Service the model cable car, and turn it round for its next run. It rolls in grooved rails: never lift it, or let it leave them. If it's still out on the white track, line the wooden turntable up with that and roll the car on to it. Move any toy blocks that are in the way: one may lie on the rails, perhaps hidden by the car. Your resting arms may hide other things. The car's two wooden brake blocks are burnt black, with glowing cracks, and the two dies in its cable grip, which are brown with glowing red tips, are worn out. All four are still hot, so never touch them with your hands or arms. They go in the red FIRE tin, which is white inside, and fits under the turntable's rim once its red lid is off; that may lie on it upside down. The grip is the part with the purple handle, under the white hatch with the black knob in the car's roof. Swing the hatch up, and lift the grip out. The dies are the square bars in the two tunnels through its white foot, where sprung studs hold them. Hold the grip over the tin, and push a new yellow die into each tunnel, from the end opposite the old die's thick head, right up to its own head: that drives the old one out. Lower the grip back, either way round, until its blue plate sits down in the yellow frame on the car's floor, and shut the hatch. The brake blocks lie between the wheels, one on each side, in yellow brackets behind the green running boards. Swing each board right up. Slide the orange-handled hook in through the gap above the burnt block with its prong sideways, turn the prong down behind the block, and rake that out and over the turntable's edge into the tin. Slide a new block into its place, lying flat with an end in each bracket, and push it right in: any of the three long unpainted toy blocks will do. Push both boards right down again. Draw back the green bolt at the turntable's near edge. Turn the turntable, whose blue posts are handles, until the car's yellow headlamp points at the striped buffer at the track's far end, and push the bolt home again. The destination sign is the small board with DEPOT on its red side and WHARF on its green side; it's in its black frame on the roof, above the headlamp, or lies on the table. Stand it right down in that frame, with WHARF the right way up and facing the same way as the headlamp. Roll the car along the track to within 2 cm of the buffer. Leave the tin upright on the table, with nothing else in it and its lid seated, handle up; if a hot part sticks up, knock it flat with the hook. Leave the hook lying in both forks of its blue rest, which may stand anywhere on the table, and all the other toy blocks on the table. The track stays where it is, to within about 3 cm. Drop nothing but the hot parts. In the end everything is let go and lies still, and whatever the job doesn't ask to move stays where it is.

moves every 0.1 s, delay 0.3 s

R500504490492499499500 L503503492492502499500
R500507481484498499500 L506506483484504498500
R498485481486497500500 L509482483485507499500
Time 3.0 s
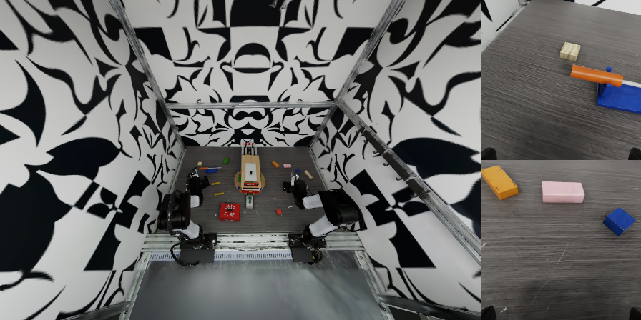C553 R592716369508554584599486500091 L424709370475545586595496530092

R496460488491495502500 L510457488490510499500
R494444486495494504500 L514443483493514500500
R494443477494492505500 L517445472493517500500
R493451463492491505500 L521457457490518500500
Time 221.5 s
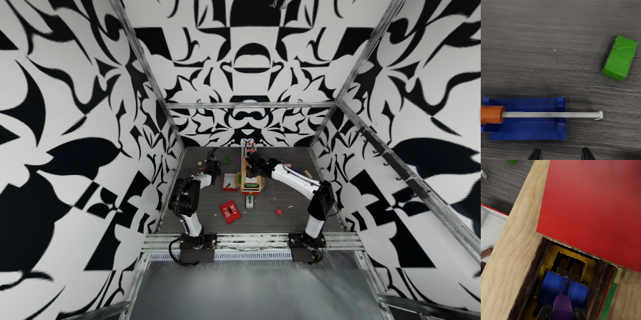C553 R516681368478584549591500541014 L451709391493567574599499510026

R498497499
R498497499
R498497499
R499497499
R499497500
R499497500
R500497500
R500497500
R500497500
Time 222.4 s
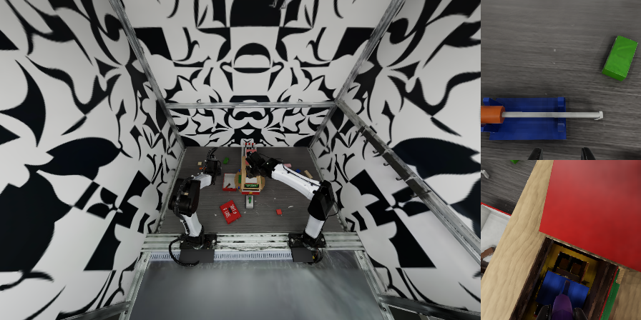C553 R516681368477584549591501541014 L451709391493567574599499510026

hold
hold
hold
hold
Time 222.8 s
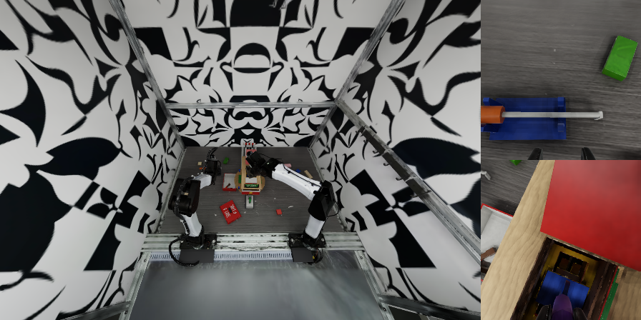C553 R516681368477584549591501541014 L451709391493567574599499510026

R499501502
R498502502
R498503503
R497504503501500500490
R498507502
R500512501
R501513500
R502512499
R501507499
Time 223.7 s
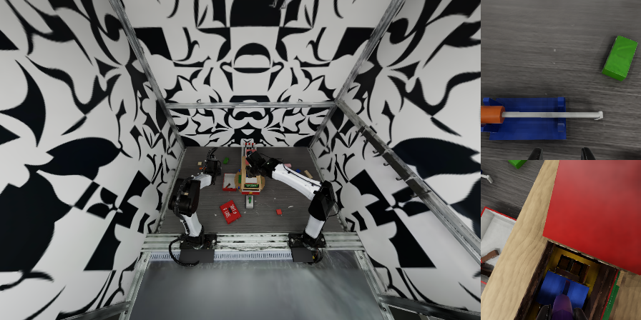C553 R515680368476583550591502541014 L451709391493567574599499510026

R501506500
R502506499
R502506499
R502506499
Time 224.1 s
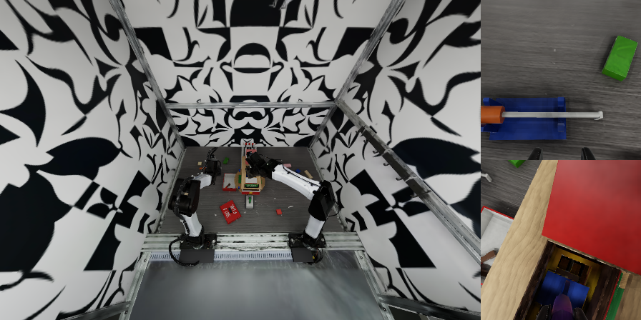C553 R515682368476583550591502541014 L451709391493567574599499510026

R502506499
R502506499
R501505499
R501505499
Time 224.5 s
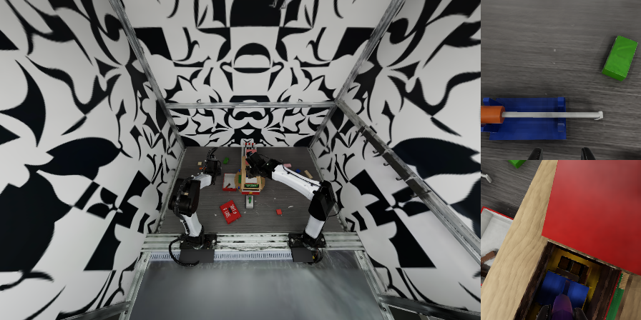C553 R515682368476583551591502541014 L451709391493567574599499510026

R501505499
R501505499
R502505500498500498490
R502506501498500498490
R502505501
R502505501
R502505502
R501504502
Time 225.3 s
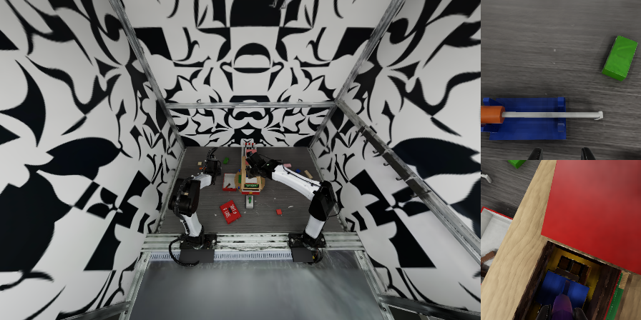C553 R515682368476583551591502541014 L451709391493567574599499510026

R501504502
R500504501
R500503501
hold
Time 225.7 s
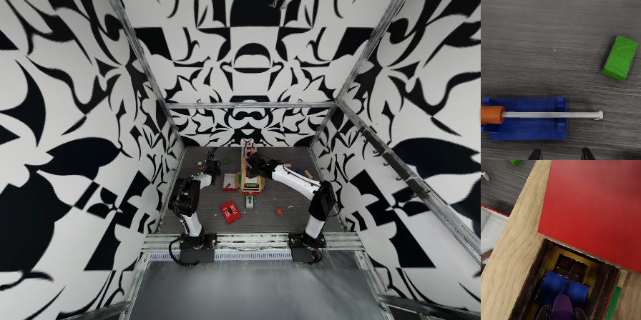C553 R516682368476583550591501541014 L451709391493567574599499510026

hold
hold
hold
hold
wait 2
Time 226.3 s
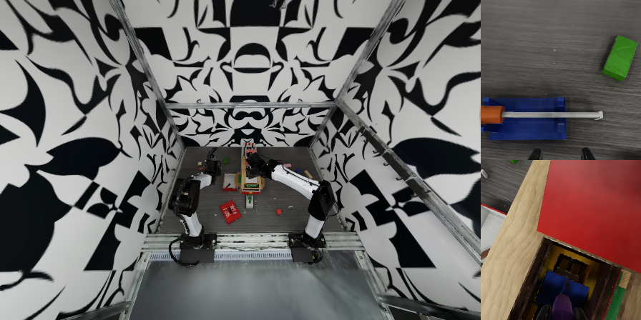C553 R516683368477584549591501541014 L451709391493567574599499510026

R500499503
R499499506
R499499508
R500499508
R500499504
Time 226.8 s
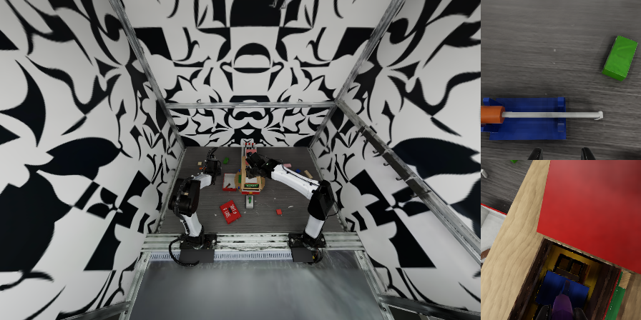C553 R516683369477584549591501541014 L451709391493567574599499510026

hold
hold
hold
R500500499499500499514
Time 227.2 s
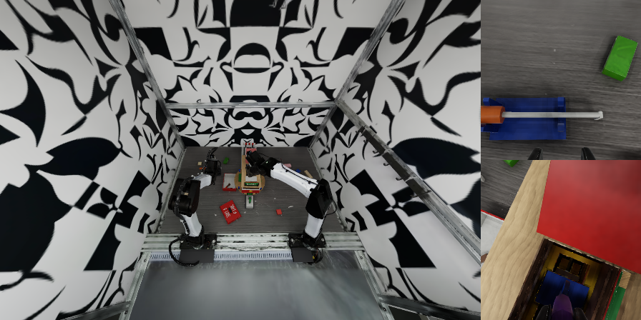C553 R516683371477584549591501541014 L451709391493567574599499510026

R501501497499500498511
R502499498498500498509
R502498500498500498500
R501492501498500498500
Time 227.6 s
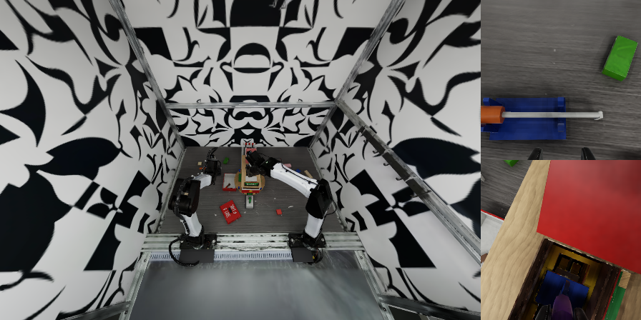C553 R516683371477584549591501541020 L451709391493567574599499510026

R500486502
R496476500500500500500
R493469498502499502500
R494478497
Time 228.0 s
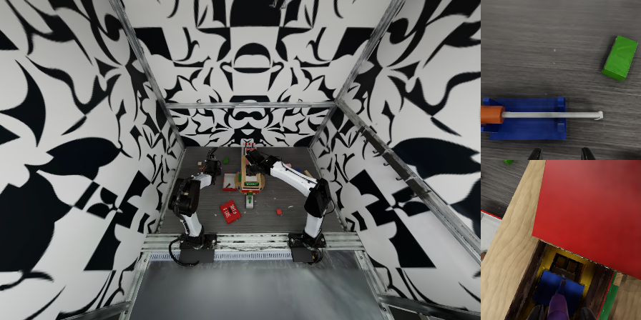C553 R516682372479585548591499541025 L451709391493567574599499510026

R497491495
R499501495
R498502495
R497501496
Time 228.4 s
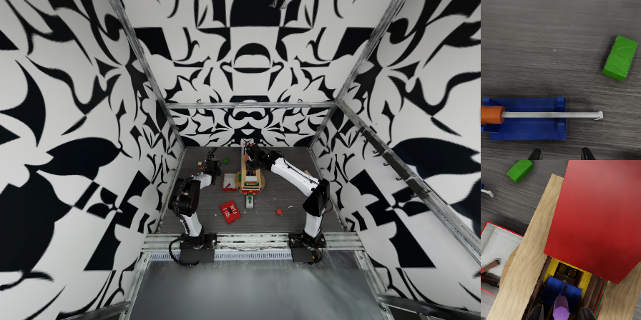C553 R515673373477584550591501541025 L451709391493567574599499510026

R497500497
R497500497
R497500497
R498500498
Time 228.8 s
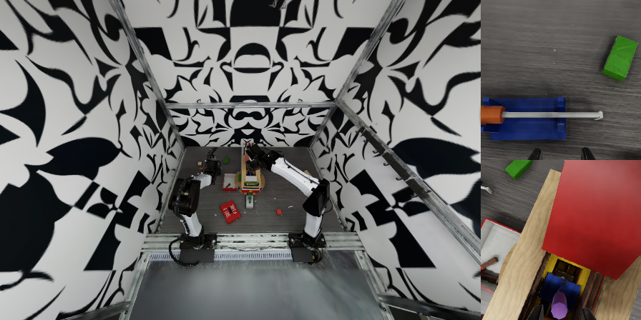C553 R516673373478584549591500541025 L451709391493567574599499510026

hold
hold
hold
R498482505505499503500 L497514509501499500500
R496464510509497506500 L493526518502499500500
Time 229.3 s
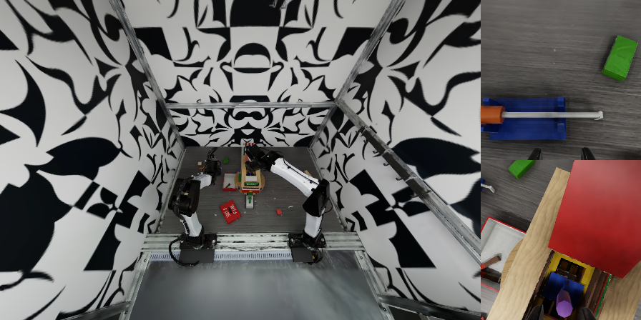C553 R515673372477584549591500542025 L451709391493567574599499510026

R510456500513495508500 L493531519
R525450490517494511500 L494526515
R541460476517493511500 L495512512502499500500
R547465472517492512500 L497505512503500500500
R546477471517490512500 L497505511
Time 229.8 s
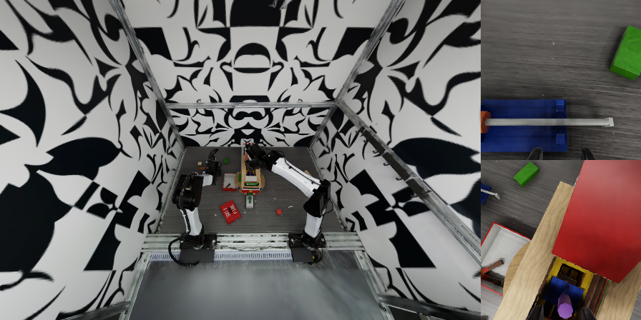C553 R515670372474582552590500545025 L450718393492568573599500511026

R545489469516489511500 L497509507
R546498465514487510500 L496509504
R545499462514485510500 L496507504
R545499460514485511500 L496505504
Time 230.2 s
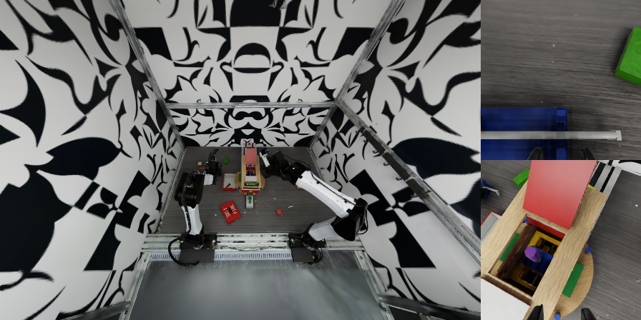C553 R534664360466573560587500549025 L450719396492566574599499511026

R543500458514484511500 L496505503
R538499462513485509500 L496505503
R533499465512485508500 L496505503
R527500470510487506500 L497504502
